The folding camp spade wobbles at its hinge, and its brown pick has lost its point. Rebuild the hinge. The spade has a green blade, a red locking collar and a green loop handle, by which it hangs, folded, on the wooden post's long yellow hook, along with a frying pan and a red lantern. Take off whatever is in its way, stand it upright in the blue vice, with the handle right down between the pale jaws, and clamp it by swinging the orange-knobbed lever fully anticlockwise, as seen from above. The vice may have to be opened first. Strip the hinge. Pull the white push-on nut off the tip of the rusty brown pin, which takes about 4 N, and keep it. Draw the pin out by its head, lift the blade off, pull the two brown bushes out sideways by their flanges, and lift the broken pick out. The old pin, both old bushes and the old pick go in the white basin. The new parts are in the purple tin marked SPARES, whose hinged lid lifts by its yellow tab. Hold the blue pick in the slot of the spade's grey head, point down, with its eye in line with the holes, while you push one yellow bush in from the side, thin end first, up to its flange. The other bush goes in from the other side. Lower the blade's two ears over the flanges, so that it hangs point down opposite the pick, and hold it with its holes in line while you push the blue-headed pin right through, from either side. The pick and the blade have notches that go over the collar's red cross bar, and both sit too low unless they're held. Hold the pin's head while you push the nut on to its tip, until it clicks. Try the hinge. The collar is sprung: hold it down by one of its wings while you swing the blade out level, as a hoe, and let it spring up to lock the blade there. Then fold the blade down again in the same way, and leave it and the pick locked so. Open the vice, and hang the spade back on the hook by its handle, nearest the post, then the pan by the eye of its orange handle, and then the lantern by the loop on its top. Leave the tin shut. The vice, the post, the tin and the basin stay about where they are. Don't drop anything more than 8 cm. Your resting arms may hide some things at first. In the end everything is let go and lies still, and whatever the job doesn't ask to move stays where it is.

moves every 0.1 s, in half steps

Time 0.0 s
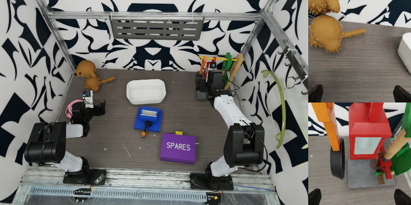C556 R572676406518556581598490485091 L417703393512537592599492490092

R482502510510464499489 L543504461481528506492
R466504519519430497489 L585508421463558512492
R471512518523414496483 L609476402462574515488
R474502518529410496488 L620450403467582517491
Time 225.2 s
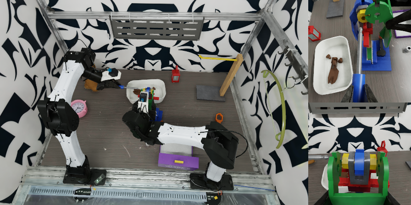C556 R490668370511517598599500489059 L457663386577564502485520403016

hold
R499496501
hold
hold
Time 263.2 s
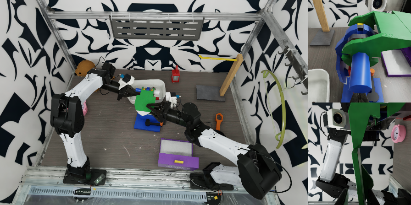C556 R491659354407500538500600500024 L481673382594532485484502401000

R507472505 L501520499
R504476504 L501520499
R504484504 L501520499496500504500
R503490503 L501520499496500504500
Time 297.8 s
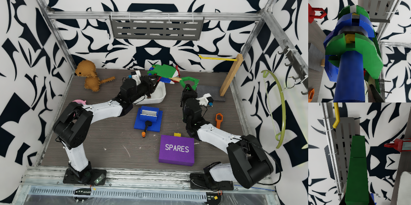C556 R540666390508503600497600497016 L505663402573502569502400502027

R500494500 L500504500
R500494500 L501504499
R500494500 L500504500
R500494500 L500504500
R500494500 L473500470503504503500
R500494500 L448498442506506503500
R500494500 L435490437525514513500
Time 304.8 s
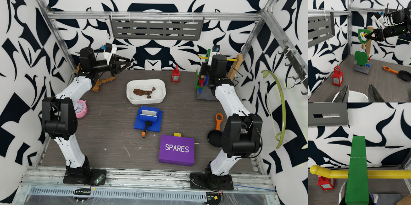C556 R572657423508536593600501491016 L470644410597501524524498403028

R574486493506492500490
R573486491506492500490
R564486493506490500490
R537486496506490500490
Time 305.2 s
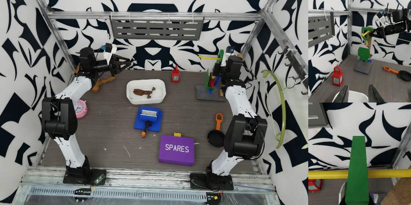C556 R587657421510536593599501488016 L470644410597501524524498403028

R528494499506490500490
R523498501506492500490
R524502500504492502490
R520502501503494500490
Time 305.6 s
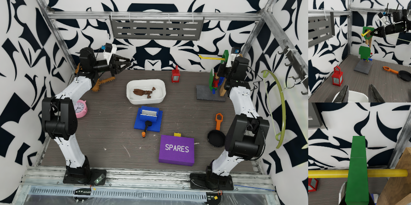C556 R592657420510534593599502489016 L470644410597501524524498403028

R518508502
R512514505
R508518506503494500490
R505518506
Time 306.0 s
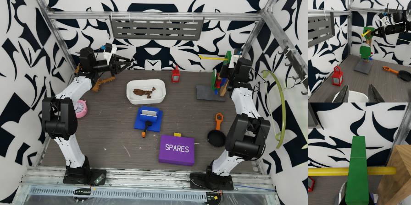C556 R594658420510534594599501489016 L470644410597501524524498403028

R504520507
R500520508
R500522508499496501490
R500524508
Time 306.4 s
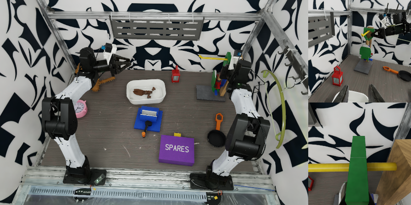C556 R595659419510533594599501489016 L470644410597501524524498403028

R500520508
R500520508
R500518508
R498516510
R500516508
R498516510
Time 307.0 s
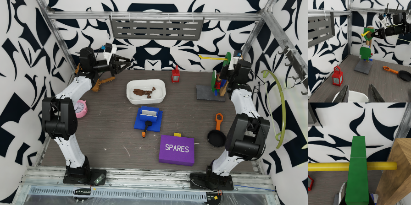C556 R595660419510533594599501489016 L470644410597501524524498403028

R500516508
R500518508
R500516506
R501512501
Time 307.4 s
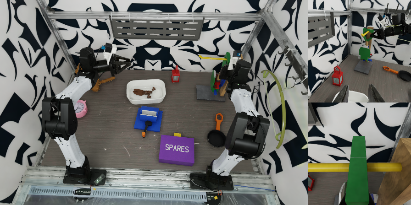C556 R594661420508533594600501491016 L470644410597501524524498403028

R501508501
R500508500
R500508500
R501508499
R501508499
R501506499
R501508499
R501506499
R500506500
R500506500
R501506499499500501520
R500506500499500501520
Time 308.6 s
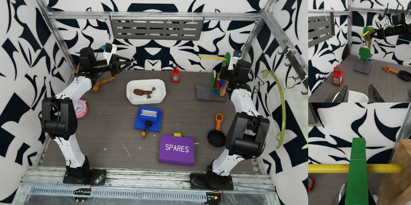C556 R595659421508530595600501491026 L470644410597501524524498403028

R500508500499500501517
R497526494489500502500
R498534491486500505500
R498534491486500505500
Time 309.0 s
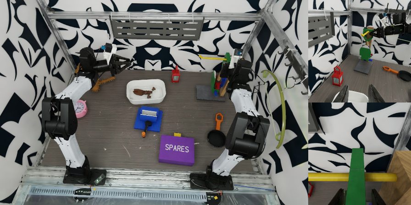C556 R595657422509527596600500491035 L470644410597501524524498403028

R491536457480498507500
R486534421475498509500
R486550389462496515500
R484560375452496522500
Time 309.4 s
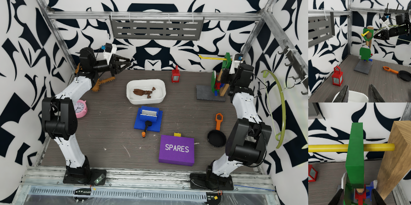C556 R594661411507539592600504491035 L470644410597501524524498403028

R487582375441496527500
R484614372427494533500
R483628370422494536500
R481620369422494536500
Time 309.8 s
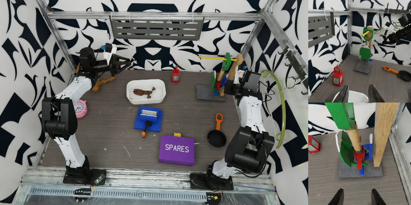C556 R595674394500565576598515488035 L470644410597501524524498403028

R481600372427492533500
R481592374429492532500
R482598376427492533495
R481604374424492536495
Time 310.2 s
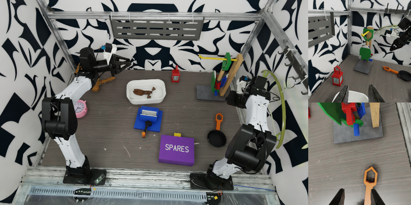C556 R596686379489585552595523482032 L470644410597501524524498403028

R483602373424492536500
R484594372424492536500
R484588372427492536500
R484586372427492536500
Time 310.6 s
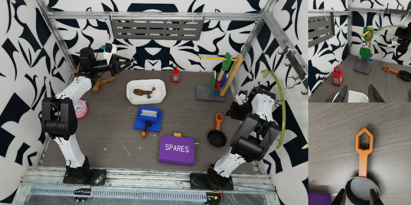C556 R598700363475594522591531473030 L470644410597501524524498403028

R486586370426492534500
R487584369425492533500
R485582373427494533495
R485580376429496534495
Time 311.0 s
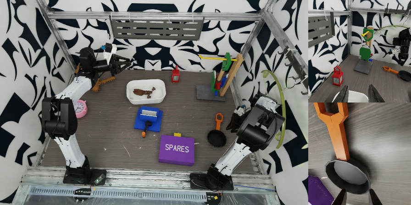C556 R600715350462592493587533463027 L470644410597501524524498403028

R481550404448496528500
R475522428462496521500
R472494448477494516500
R471488456481494515500
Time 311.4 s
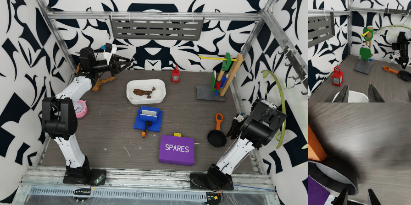C556 R601721344457589483585533459026 L470644410597501524524498403028

R470488457481494515500
R471488459481496515500
R471490462482496513500
R476492470485498511500
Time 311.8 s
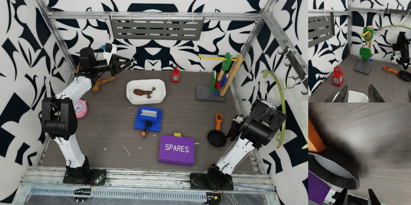C556 R599720341454586478584534458026 L470644410597501524524498403028

R484494479490498507500
R492496491496500504500
R494498497
hold
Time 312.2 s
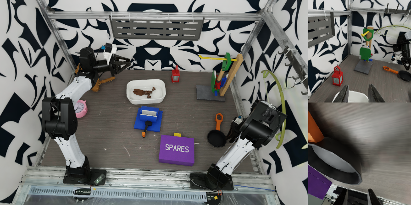C556 R597719339452584475584535458026 L470644410597501524524498403028

hold
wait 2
R497518500499504501500
R493534498497506500500
R488542495499506501500
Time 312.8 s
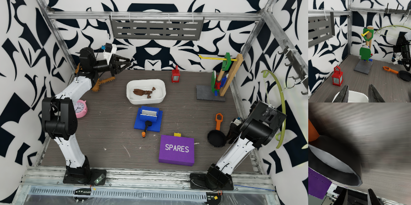C556 R596721337451583473583535457026 L470644410597501524524498403028

R486544499
R490530504501504499500
R494520508
R498512513
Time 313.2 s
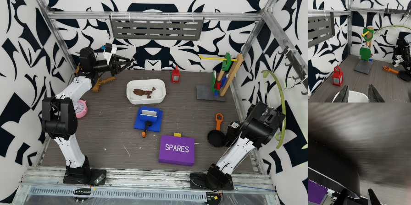C556 R594725335450582472583535456026 L470644410597501524524498403028

R499510511
R499508511
R499506511
R499506511
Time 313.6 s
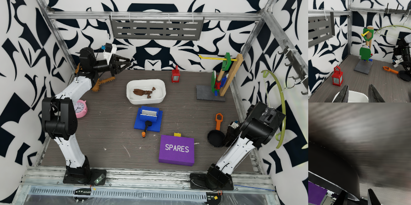C556 R594725335450582472583535456026 L470644410597501524524498403028

R499506511
R500506508
R500504506
R500502503
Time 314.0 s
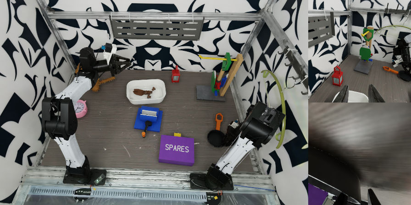C556 R594726336451583474582535455026 L470644410597501524524498403028

hold
hold
hold
R500500500499500501474
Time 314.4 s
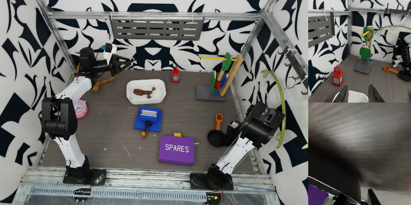C556 R594726337450583474582535455026 L470644410597501524524498403028

R500500500499500501474
R500500500500500500491
R503500500499498499495
R503500500500498497495
R504500499500498497495
R500466497497500500495
R496434496496502501495
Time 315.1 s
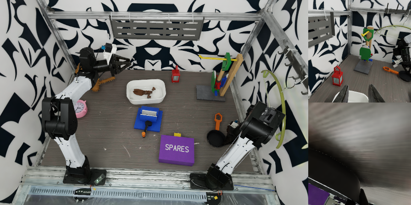C556 R593726337449582474581535454005 L470644410597501524524498403028

R493424517506510492495
R488420538517516482495
R475428562531524469495
R464442583541532465495
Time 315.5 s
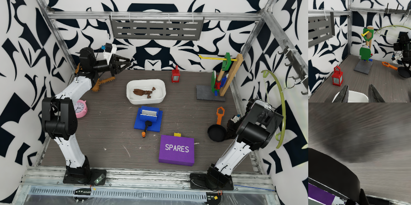C556 R592717342459589483583529452005 L470644410597501524524498403028

R456456591549536461495
R458462597550538460495
R464462600555540459495
R470458607558542456495
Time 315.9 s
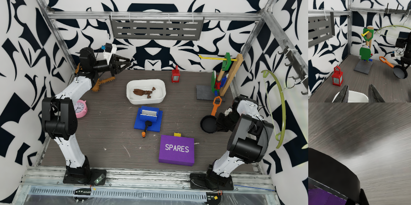C556 R582712352477597505583522448005 L470644410597501524524498403028

R476454608559542455495
R480450609561542454495
R483446612565544452495
R484440614568544453495
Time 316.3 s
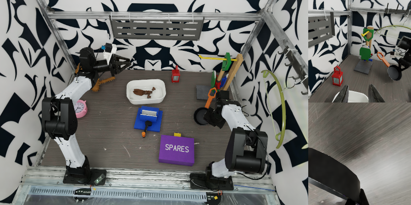C556 R572710363500597525581515443005 L470644410597501524524498403028

R485434615570544453495
R487426617573544453495
R487422617578546452495
R484422614576546450495
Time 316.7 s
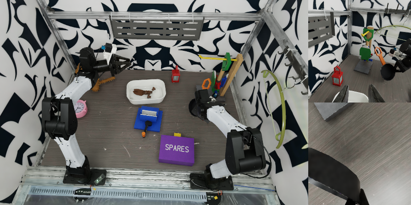C556 R564706374525586545578511438005 L470644410597501524524498403028

R481426614573548450495
R478418616573550453495
R479408621572550457495
R481406614567550461495
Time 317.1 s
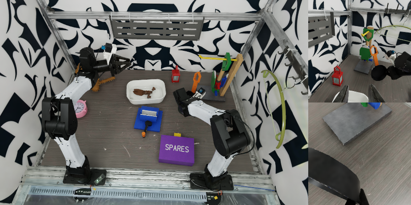C556 R556705389550567555571505429005 L470644410597501524524498403028

R490412600557552465495
R496420585546552467495
R507426574536554471495
R514428566530552473495
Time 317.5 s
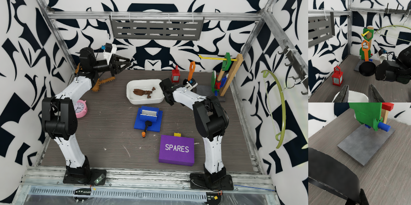C556 R551700405569552551555508417005 L470644410597501524524498403028

R517432555524548476495
R519434545518542475495
R513442545521532481495
R507450547525524486495
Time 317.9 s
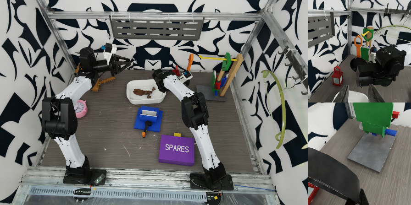C556 R547697417578547541539515409005 L470644410597501524524498403028

R516456526519516485495
R522458510515512484495
R529460496508508482495
R527456500512506484495
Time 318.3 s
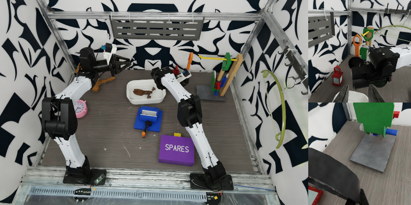C556 R546696418580546538535515408005 L470644410597501524524498403028

R524458506514504485495
R521460508515504487495
R518464508513502488495
R515468508510502491495
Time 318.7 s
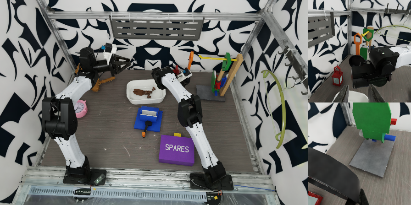C556 R548694419583541539535516408005 L470644410597501524524498403028

R508476506509500495495
R504482504506500497495
R500488503
R497488500
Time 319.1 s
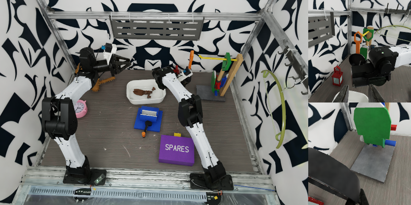C556 R549693419584538539535517408005 L470644410597501524524498403028

R497490500
R497490500
R497492500
R497492500
R499494499
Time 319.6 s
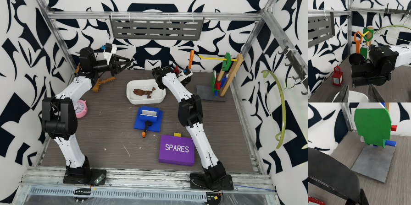C556 R549692419584538539535518408005 L470644410597501524524498403028

R499494499
R499496499
hold
hold
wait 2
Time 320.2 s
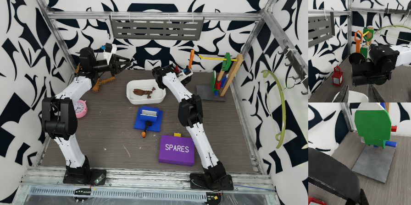C556 R549691419584538540535519408005 L470644410597501524524498403028

hold
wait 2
R509502498501502501495
R517502495504506504495
R527502494504508504495
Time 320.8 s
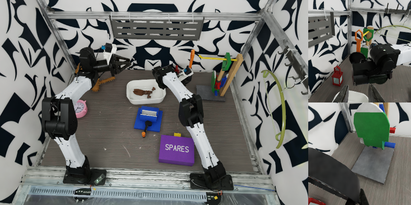C556 R550691419584538539535519408005 L470644410597501524524498403028

R534504496504510504495
R530512497501508504495
R518516500500506503495
R506518500
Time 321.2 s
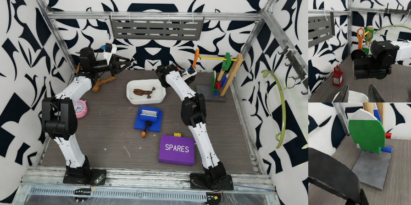C556 R554689418585538537531520407005 L470644410597501524524498403028

R500518500
R500518500
R500518500
R500516500
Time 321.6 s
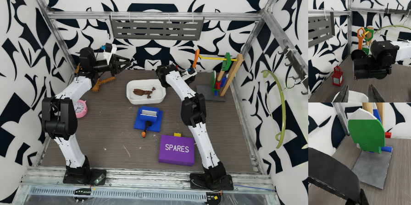C556 R554689418585538537531521407005 L470644410597501524524498403028

R501516501
R501514501
R501514501
R501512501
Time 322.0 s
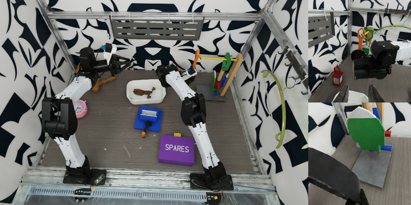C556 R554689418584539537530522407005 L470644410597501524524498403028

R501512501
R501512501
R501510501
R501510501
R501510501
R500508500
hold
